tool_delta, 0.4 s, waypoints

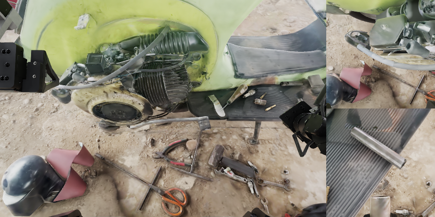R 390 438 217, 47 76 45, 58 12 -81, 19. L -257 248 213, 0 89 45, 100 0 1, 92. Camera 755, 0 86 52, 100 0 0

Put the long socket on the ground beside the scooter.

R481531531506502504485
